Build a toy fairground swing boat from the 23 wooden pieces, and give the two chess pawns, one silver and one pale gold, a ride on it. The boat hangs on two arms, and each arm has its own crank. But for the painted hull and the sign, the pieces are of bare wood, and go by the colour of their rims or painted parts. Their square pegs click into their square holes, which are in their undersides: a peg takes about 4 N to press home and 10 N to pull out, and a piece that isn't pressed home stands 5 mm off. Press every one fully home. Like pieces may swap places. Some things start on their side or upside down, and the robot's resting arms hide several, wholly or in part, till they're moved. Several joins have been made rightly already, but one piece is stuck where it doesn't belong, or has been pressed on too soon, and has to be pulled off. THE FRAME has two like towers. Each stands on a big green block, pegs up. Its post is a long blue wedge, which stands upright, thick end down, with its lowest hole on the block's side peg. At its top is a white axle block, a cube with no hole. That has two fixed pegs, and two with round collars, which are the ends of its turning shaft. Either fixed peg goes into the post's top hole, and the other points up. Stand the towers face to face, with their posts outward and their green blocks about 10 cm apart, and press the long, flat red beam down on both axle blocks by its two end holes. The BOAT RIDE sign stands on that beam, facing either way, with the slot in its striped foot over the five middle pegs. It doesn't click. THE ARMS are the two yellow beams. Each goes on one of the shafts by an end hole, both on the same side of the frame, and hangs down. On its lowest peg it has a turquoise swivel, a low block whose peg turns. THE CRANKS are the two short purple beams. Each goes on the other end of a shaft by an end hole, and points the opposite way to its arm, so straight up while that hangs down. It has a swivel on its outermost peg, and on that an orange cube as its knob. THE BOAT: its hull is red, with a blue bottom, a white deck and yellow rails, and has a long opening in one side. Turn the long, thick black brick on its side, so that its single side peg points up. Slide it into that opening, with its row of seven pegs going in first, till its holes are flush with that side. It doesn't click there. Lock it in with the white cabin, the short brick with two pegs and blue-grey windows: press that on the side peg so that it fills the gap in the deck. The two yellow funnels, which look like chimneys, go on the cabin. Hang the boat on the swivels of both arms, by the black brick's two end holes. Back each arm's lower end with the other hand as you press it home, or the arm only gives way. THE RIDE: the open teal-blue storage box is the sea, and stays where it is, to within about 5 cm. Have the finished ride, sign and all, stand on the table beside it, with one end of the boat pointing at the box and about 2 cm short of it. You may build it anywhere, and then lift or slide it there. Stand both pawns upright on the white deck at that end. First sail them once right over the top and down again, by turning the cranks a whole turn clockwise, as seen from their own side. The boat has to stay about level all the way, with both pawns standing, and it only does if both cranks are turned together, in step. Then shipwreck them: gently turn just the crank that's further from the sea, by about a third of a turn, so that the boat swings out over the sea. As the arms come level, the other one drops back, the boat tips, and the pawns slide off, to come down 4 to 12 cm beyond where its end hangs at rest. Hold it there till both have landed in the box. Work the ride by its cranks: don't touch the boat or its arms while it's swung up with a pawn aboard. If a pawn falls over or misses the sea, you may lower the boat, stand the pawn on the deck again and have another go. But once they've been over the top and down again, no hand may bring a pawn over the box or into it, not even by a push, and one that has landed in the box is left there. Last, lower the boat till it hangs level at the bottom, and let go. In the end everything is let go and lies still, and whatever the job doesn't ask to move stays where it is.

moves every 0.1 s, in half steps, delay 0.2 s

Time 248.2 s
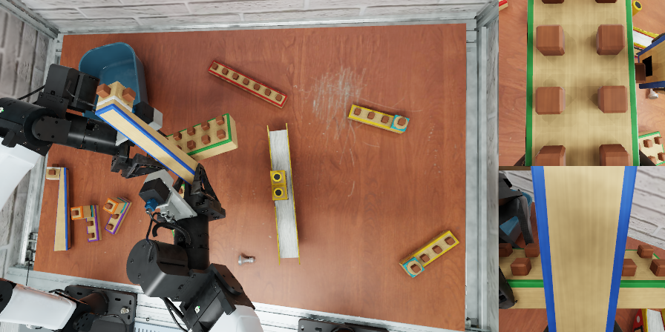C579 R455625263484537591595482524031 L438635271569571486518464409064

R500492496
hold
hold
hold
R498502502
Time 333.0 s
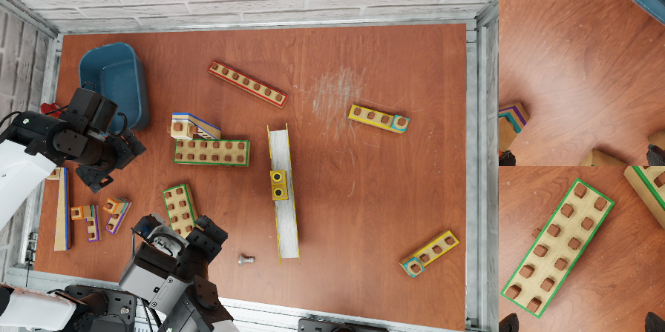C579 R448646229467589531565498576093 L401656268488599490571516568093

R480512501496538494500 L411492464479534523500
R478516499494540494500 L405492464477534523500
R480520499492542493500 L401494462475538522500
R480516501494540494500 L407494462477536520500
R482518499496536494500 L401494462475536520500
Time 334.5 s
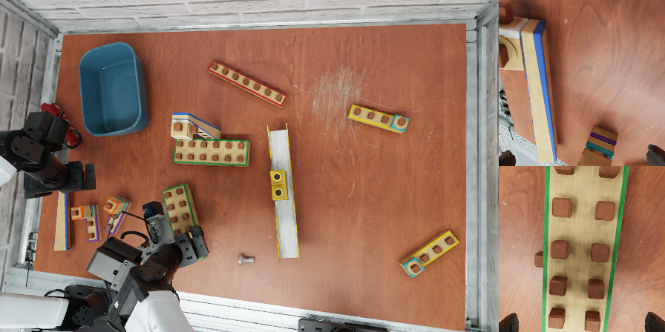C579 R436661226488597523594503535093 L359661254463588471589543516093

R498498504506508494500 L463492490491510511500
R498496504506506496500 L463494488491508511500
R498496506506506496500 L467492488493506510500
R498498504506504496500 L467494486491506511500
R498498504506504494500 L467496486491506511500
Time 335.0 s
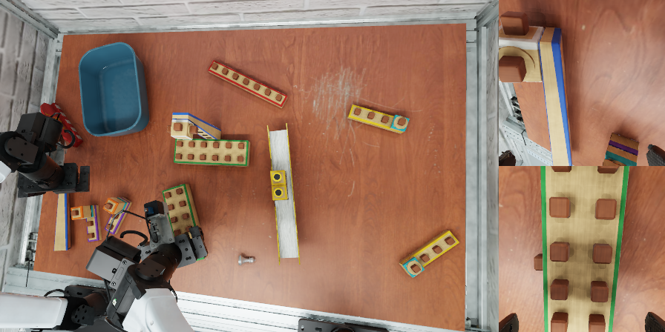C579 R436662225489597522595503532093 L355662254461587471589544510093

R498498504506504494500 L469496488491506511500
R498498504506504494500 L471496488491506511500
R500496504506504496500 L475496488493504508500
R500496504508504495500 L477496487491504509500
R500494504508502495500 L479496487493502508500
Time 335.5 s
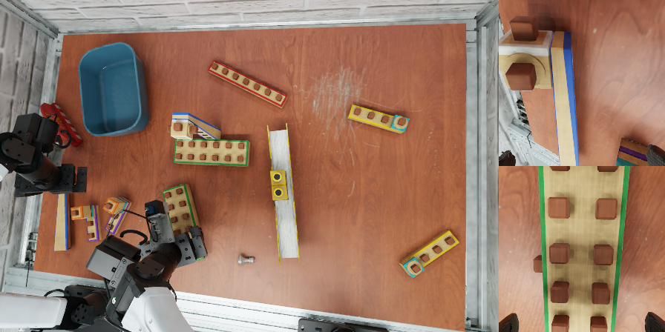C579 R435662225490597522595503530093 L352662253460587471589544508093

R500494504508502495500 L481494487493502510500
R500494504508502495500 L481494487493502510500
R500494504508502495500 L481494487493502510500
R500494506508502495500 L483492487493502508500
R500494506508502495500 L483492487493502508500
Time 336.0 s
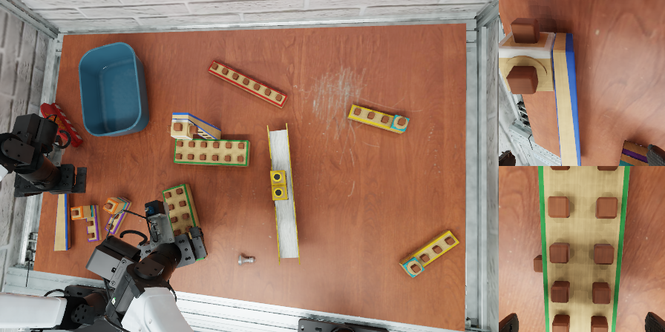C579 R435662225490597522595503530093 L352662253459587472589544507093

R500494506508502495500 L483492487491502509500
R500494506508502495500 L483492487493502508500
R500494506508502495500 L483492487493502508500
R500496506506502496500 L483492487493500508500
R502496504 L483492487493500508500
R504500504 L483492487493500508500
R504500502 L483492487493502508500
L483492487493502508500
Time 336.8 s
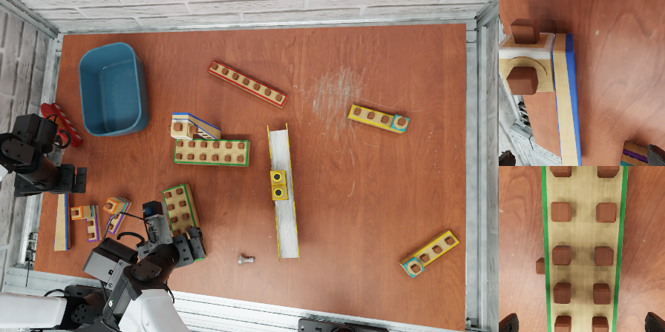C579 R435662226491596525596502530093 L352662253459587472589544507093

L483492487493502508500
L483492487493500508500
L483492487493500508500
L485494487493500508500
L489494489493502508500
L489494489492502507500
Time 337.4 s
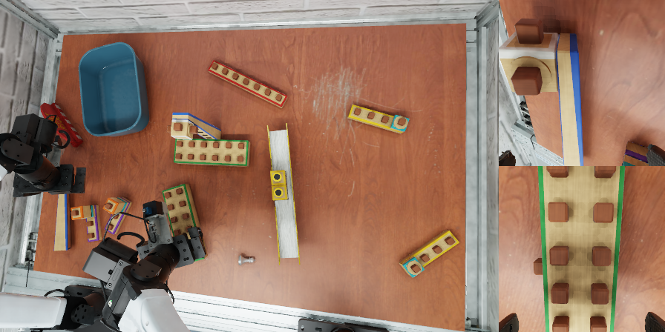C579 R435662226492597525596501529093 L351662253459587471589545507093

L489494489492500507500
L491494489492500507500
L491494489492500507500
L491494489492500507500
L491494489492500507500
L487492483492500507460
L487492481492500505460
L487494483494500504460
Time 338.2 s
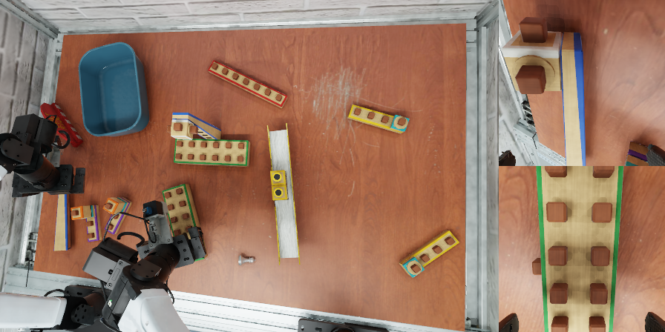C579 R435662226492597525596500529093 L350662253457586471588546506085

L493496490496500502479
L502498498496502502488
hold
hold
hold
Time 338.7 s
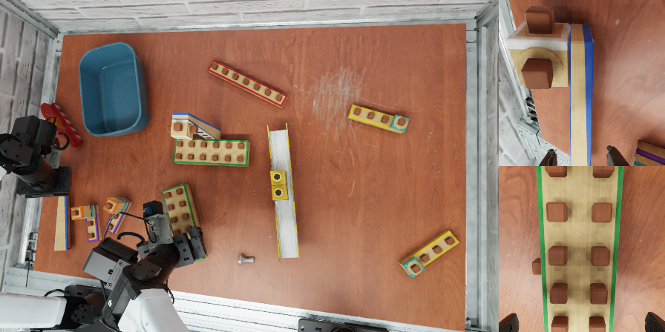C579 R435662226492597525596500529093 L349662252456585469588547506035

hold
hold
hold
hold
hold
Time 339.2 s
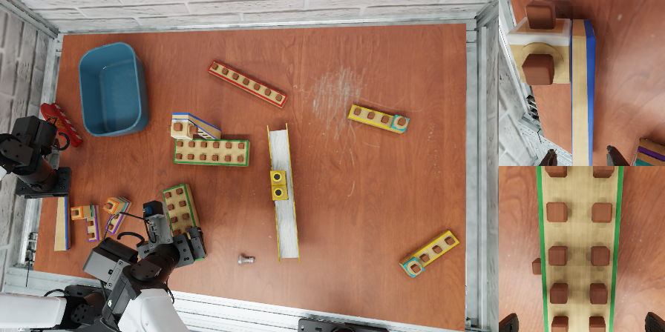C579 R435662226492597525596500529093 L349661251456584468588548505035

hold
hold
hold
hold
hold
hold
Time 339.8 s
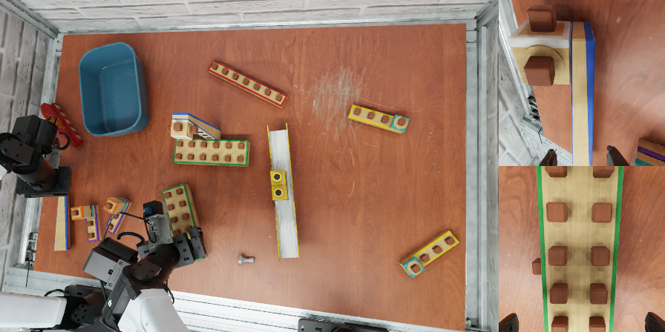C579 R435662226492597525596500529093 L349661251456584468587548505035

hold
R500510500 L496508498
R498518502 L492516495
R496532504 L485528491
R496540506 L481538487
R499538508 L481538483
R502536506 L479534487
R505534508 L481528489
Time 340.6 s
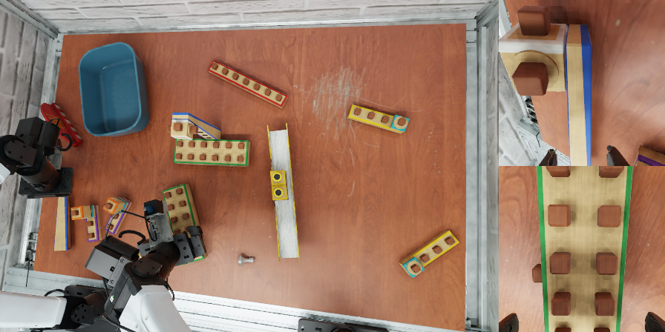C579 R434665227492597525596500529093 L348664251455584469587548505035

R507532508 L483526491
R508532507 L485526489
R510532507 L485526489
R510528507 L487522489
R510526507 L487520489
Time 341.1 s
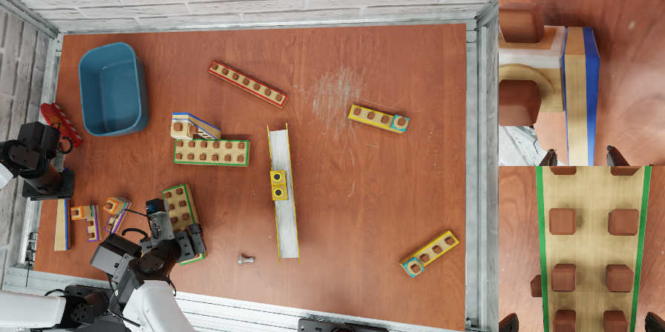C579 R433668227491596525596501529093 L346667250455584469587548505035

R510522505 L489516491
R512520505 L491516491
R512520505 L491514489
R514520505 L493514488
R514520503 L493512488
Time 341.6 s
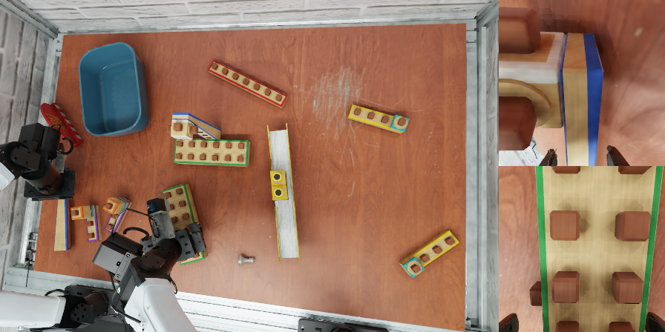C579 R432670227491596526596501529093 L345669250455584470587548505035

R516518503 L493510488
R514516503 L493510488
R516516503 L493510488
R514516501 L493510488
R514516501 L493510488
R514516503 L493510488
R516516503 L495508490
R516516503 L498504494
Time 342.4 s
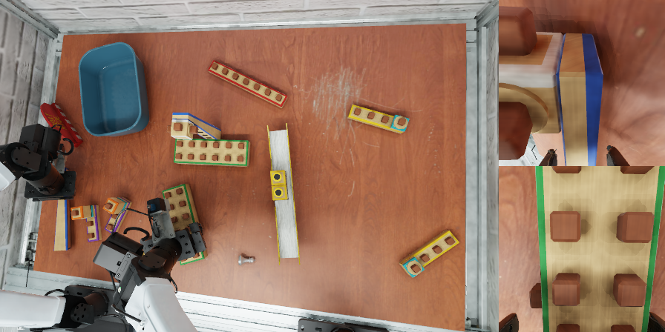C579 R432671227491596526596501529093 L345670249455584469587548505035

R516516503 L500502498
R514516503
R514514503
R512512503
R510510503
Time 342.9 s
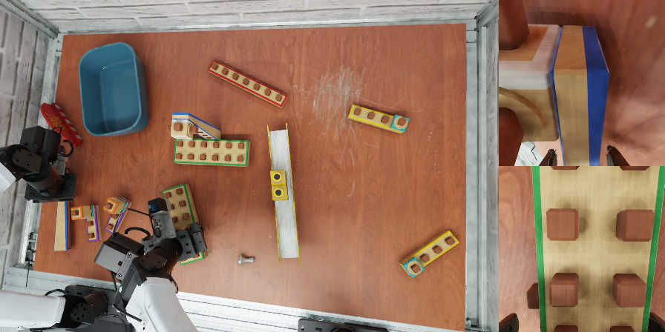C579 R432671227491596525596501529093 L345671248456584469588548504035

R510510503
R510510503
R510510503
R510510503
R510508503
R510508503
R508508503
R506506502
R506506502
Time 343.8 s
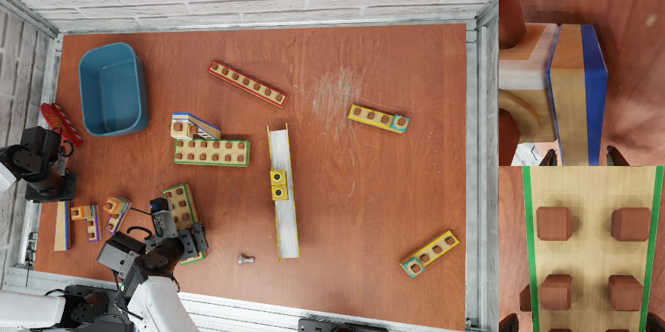C579 R433672227492596525596501529093 L345671248456584469588548504035

R506506502
R506506500
R508508501
R508508501
R504504502
R500500500
hold
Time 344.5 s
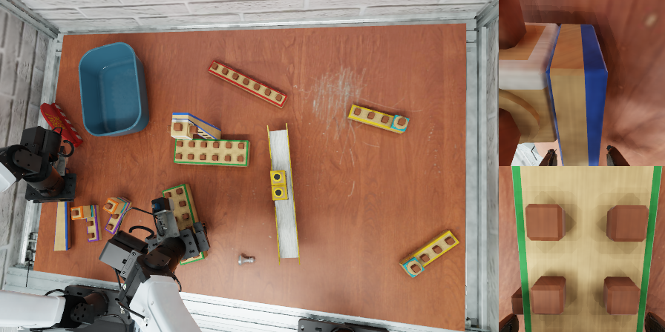C579 R434673228492596525596500529093 L345671248456584469588548504035

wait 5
R498498500500498500460 L498500502502500500465
R498498500500500500460 L500500502502500500465
R498498500500500500460 L500500502502498500480
R498498500498500500460 L500500502502498500480
R498498500498500500460 L500500502502498500480
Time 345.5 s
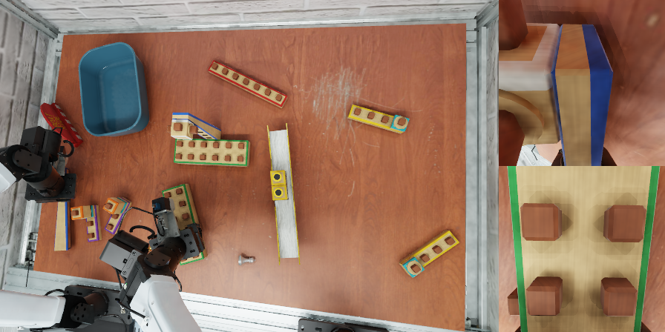C579 R434673228492596525595500530063 L344671248455584469587548504021

R498498500500500500460
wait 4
R500492502500494500490 L500486502
R504486504500486500490 L500474500
R506486506500476500490 L502444502
R507484508500468500490 L506414506504500500490
R508484505500468502490 L508406507
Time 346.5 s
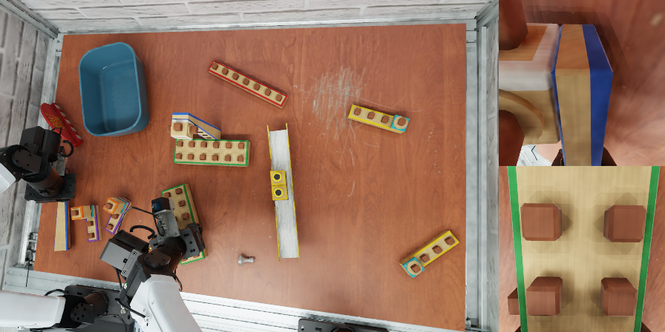C579 R434673228492596525595499532064 L344671248455584468587548505021

R508484503500466504490 L519402509506502498490
R506484502500464504490 L526404504506502496490
R506482502500464504490 L532408502506502494490
R506482502500462504490 L540404505510502493490
R504484500500462504490 L547402507512502493490
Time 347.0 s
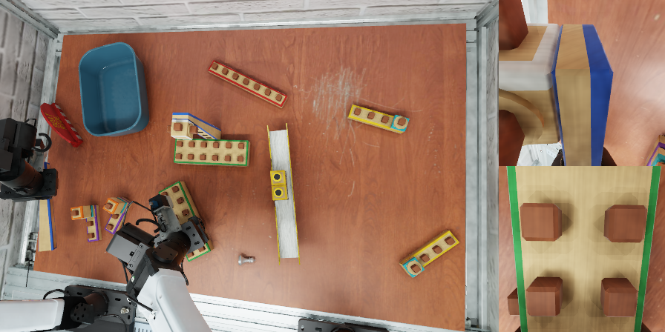C579 R436673230489597523588498547064 L345655251456586473587548509021

R504482498500462504490 L547406507512502493490
R504484498500460504490 L553410509513502491490
R504482498500460504490 L557414508515502489490
R504484498500460504490 L561418508517502489490
R508482497500460504490 L573428507523502486490
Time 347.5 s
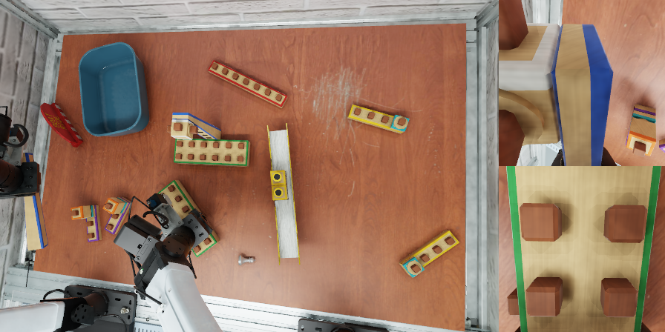C579 R437673232486597521578498563064 L352639254458589483589544513021

R510482501502458504490 L583438509527502484490
R512484501502464504490 L577454507525502484490
R512484501502460502490 L577478509527502482490
R512484501502458502490 L571500509527502480490
R510484501502464502490 L557508508523502484490
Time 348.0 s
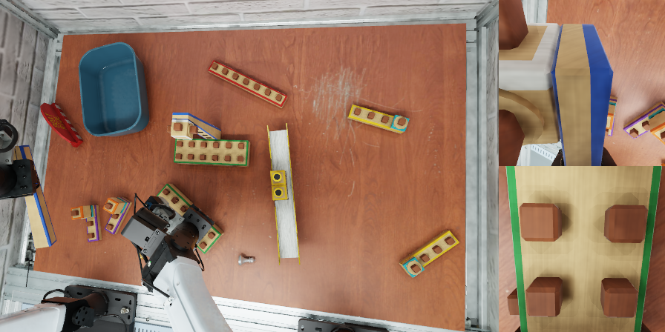C579 R438673233481597516565500576064 L363629256463593495591537517021

R510484499502462502490 L549520509519502487490
R510486499502464502490 L541522515517502489490
R512486501502466502490 L537524514515502489490
R512488501502468502490 L531520516515502491490
R512488501502472502490 L527514516515502491490
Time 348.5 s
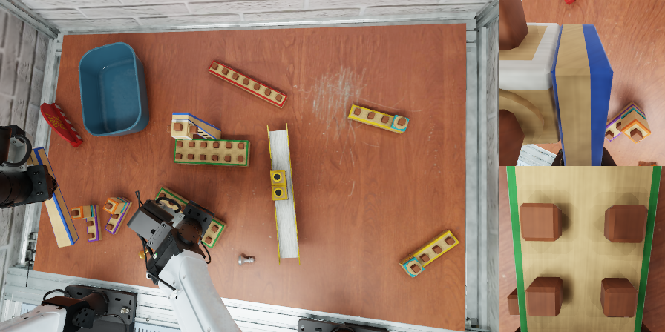C579 R439673234478597512548500588064 L371632256470595504594528520021

R510490499502474502490 L523510515514504493490
R510490499502482502490 L521502513512504493490
R510492499502484502490 L519502513510504495490
R510494501500484502490 L519504511508504495490
R510498501500486502490 L519504509508504495490
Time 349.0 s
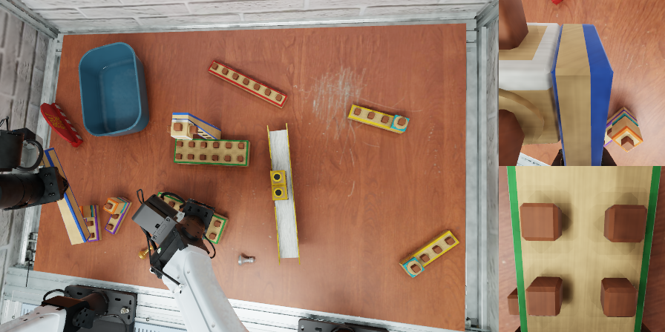C579 R440673235476597509534500594064 L374636256473596508594525522021

R510502501500490502490 L516504507508504495490
R508502499502494502490 L516500507508504495490
R506502500 L515498509506504498490
R508502499 L515494509506504498490
R506502500 L515494509506504498490
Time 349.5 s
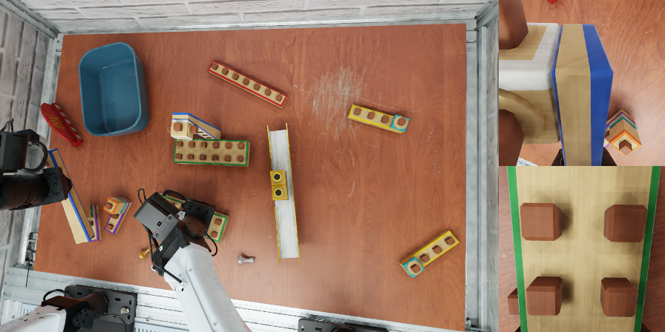C579 R440673235475597508529500596064 L375638256474596508595524522021

R506502500 L514494507506504498490
R506502500 L512494507506504498490
R506502500 L512494507506506498490
R506502500 L512494507504506498490
R506502500 L512494505504506498490
R506502500 L512494505504506498490
R506502500 L512494505504506498490
R508502499 L512494505504506498490
R506502500 L512494505504506498490
R506502500 L510494505504504498490
R508502499 L508494505
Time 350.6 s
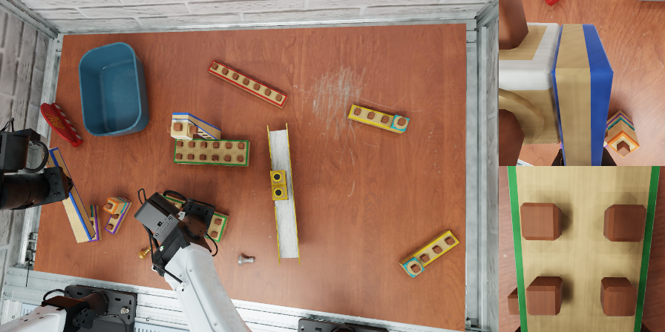C579 R440673235475596508529500596064 L375638256474596509595523522021

R506502500 L504496504
R506502500 L502498504
R506502500 L502498504
R506502500 L502498504
R506502500 L502498504
R506502500 L502498502
R506502500
R506502500
R506502500
R506502500
R504500500500498500531
R500500500500500500531
R500500500500500500527
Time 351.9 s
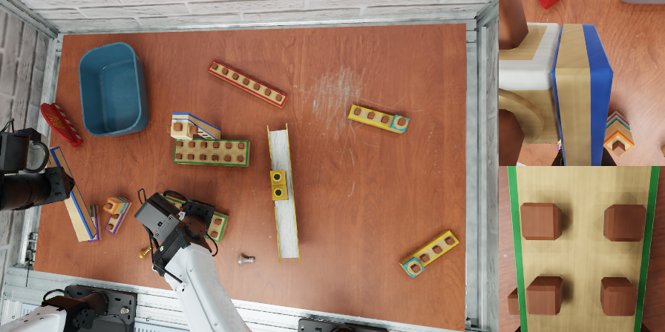C579 R440673235475596508529500596065 L376638257475596511595522521021

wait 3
R502486498
R506474496
R513446491498504502500 L518484495503502492490
R519418489496504506500 L535470490505504486490
R515416491499504508500 L533470490505504486490
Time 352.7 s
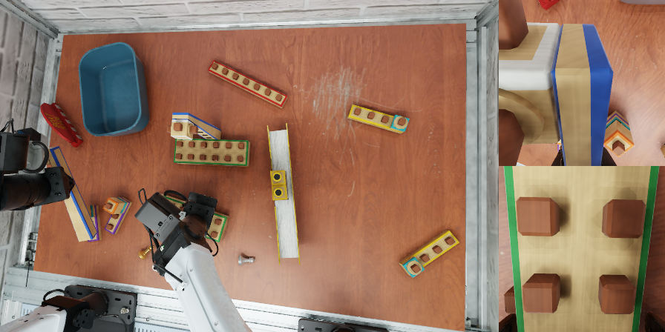C579 R441673235476597508528500596093 L377638257475596511595522521021

R513416487497510516500 L547464485509504479490
R511428477491514523500 L557460480508504475490
R512440469487516523500 L565458478510504471490
R516438463486520527500 L572456473510504467490
R512432463486522531500 L577456475512504463490
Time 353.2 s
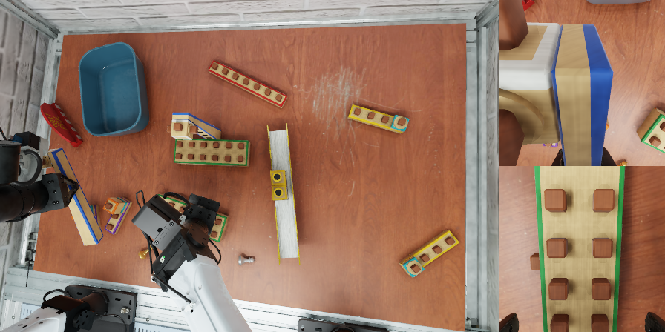C579 R445663234472596508531502595093 L385632254487597518598511517021

R508436465486522531500 L571464477508502467490
R502430470486522535500 L577466477508502465490
R502430470486524537500 L581470475508502463490
R502436470486522535500 L573474479508502465490
R502432470486522537500 L575476479510502463490
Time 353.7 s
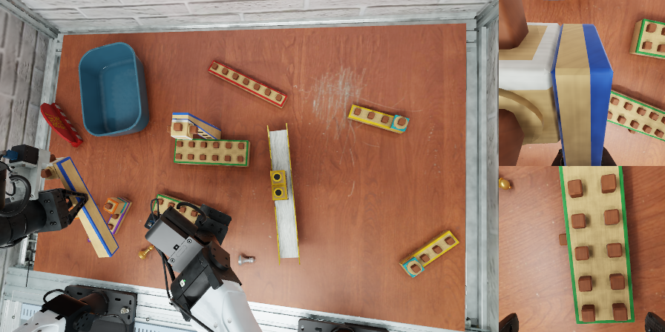C579 R449654228460592505541513590093 L398624249506597526599491511021

R500428470486522539500 L579480479510502461490
R500436472486520535500 L573486485508502465490
R502430470486522537500 L581484487510504463490
R502428470484522539500 L585482488511502459490
R504436472486520535500 L578486491512502463490
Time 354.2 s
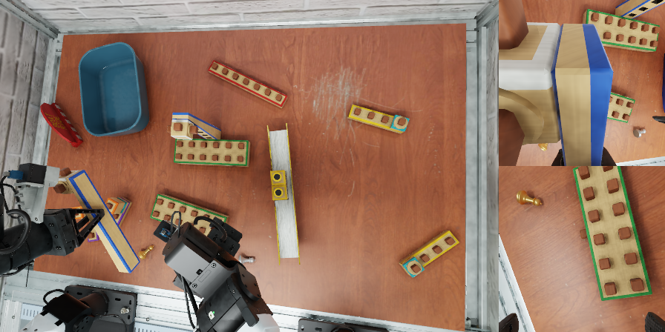C579 R452645222446584504549527583093 L412619242526592531596472505021

R506428470484522537500 L576484493512502463490
R506424466484524539500 L574480499514500463490
R504438472486518533500 L562484504510500469490
R502438474488518533500 L556484504510500471490
R499444480488516531500 L551484509508498473490
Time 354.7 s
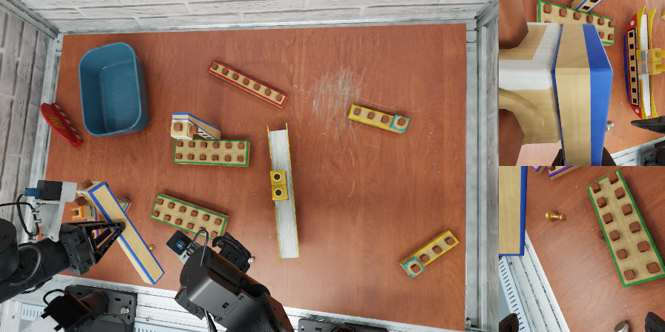C579 R455637217435576506553540575093 L423618238542584534590456499021

R501454480490514527500 L545488507509500477490
R499452482492512527500 L541488507507500480490
R497454484492512525500 L537490510507500480490
R497460488493510522500 L533490510507500484490
R489468491495508520500 L529490508507500484490
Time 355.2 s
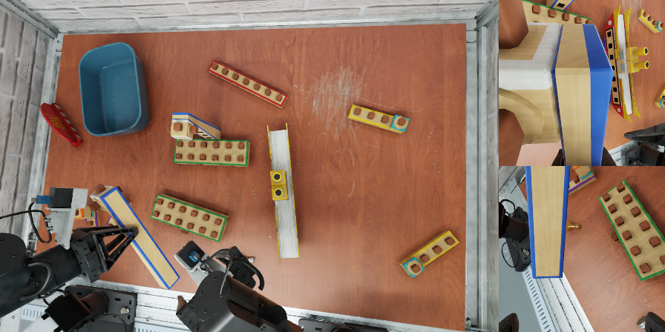C579 R458629213426566509554552566093 L431618236551578536584446495021

R482476493497506518500 L527488510507500486490
R482482495497504514500 L523490511505498488490
R480482495499502514500 L523490511505498488490
R478484497501500512500 L521492511505498490490
R478488497503500510500 L517494511505498490490
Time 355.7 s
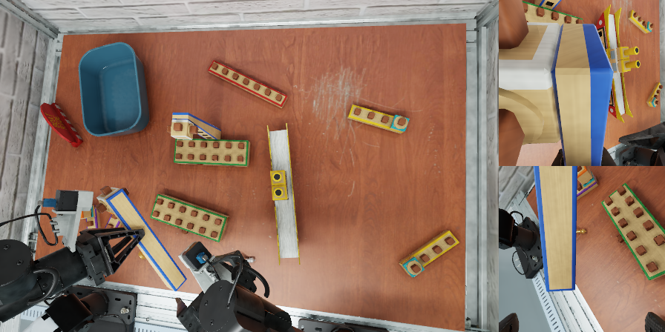C579 R457628212423563511555557561093 L433618235555575537582443494021

R480490497503500510500 L515492513505498490490
R484492497503500508500 L513490513505498492490
R486490499503500508500 L513490513505498492490
R488488501503500508500 L513490513503498492490
R488488499503500508500 L513490513503498492490
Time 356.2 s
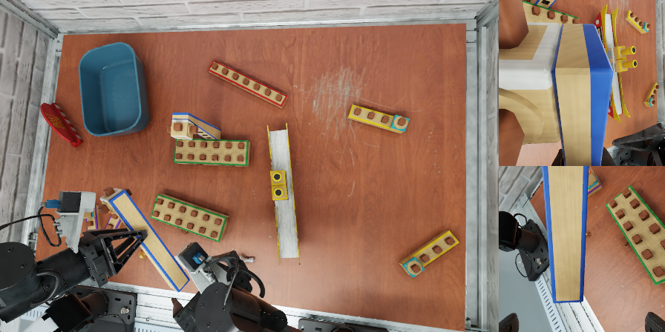C579 R455628212422561511554558561093 L434618234556574537581442494021

R490488499503500508500 L513490513503498492490
R490488499500500506500 L513490513504498494490
R492488497500500506500 L513490513504500494490
R492488497500500506500 L513490513504500494490
R492486497502500506500 L513490513504500494490
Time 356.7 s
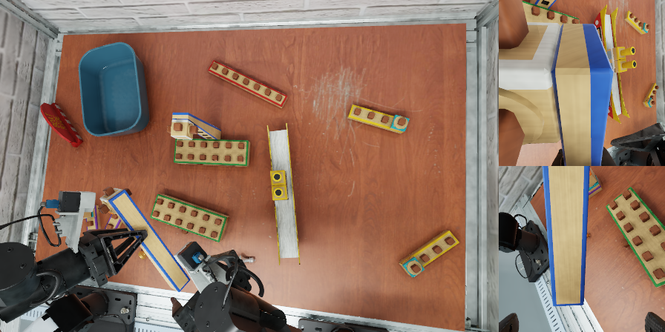C579 R455628212422561511554558561093 L434618235556574537581441494021

R492486497502500506500 L513492513504500494490
R492486497502500506500 L513492513504500494490
R492486497501500508500 L511492511504500494490
R492486497501500508500 L511494511504500494490
R492486499502500506500 L509494509504500494490
R494488496502500506500 L509494509502500494490
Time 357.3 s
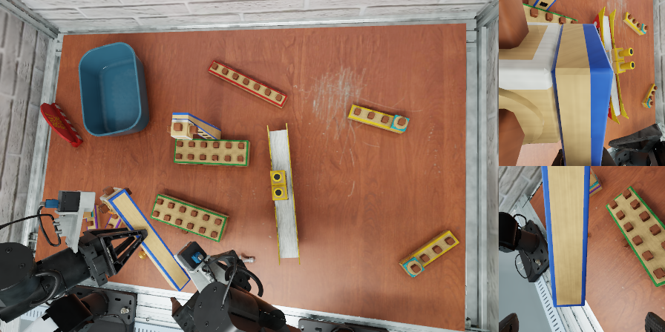C579 R455628212422561511554558561093 L435618235557573538580441494021

R494488496502500506500 L509496509
R494488498502500506500 L508496507
R494488498502500506500 L508496507
R494488498502500506500 L508496507
R494488498502500506500 L508496507
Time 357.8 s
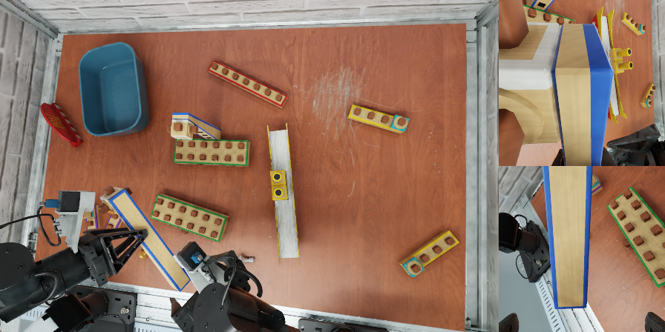C579 R455628212421561511554558561093 L435617235557573538580440493021

R494488498502500506500 L508496507
R494488498502500506500 L509496509
R496488500 L509496509
R498492500 L509496509
R500494500 L508496507
R500494498 L509496509
R502494498 L507498508
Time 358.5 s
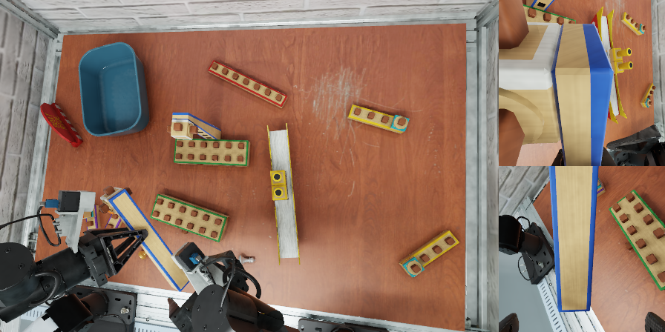C579 R454628212421560511553559561093 L435617235558572538580440493021

R502494498 L507500508
R502494498 L506500506
R500496498 L506500506
R500496498 L506500506
R500496500 L504500506
R494502500500500502474 L505500508
R488506503500498502474 L504500506
R478516503500498502486 L504500506
